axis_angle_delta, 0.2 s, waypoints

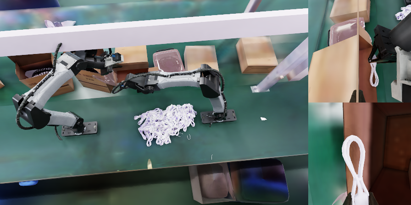R 218 38 154, 69 19 -70, 71 2 70, 19. L 226 122 282, 19 -75 -63, -96 0 -29, 2. Camera -306 -7 1048, 39 -3 -92, -9 -100 -1

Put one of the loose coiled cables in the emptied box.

right position: 0.2 0.0 0.4; rotation: 0.38 -0.83 -0.40 1.4; gripper: 0.0
left position: 0.1 0.0 0.2; rotation: -0.62 -0.76 -0.19 0.6; gripper: 0.0
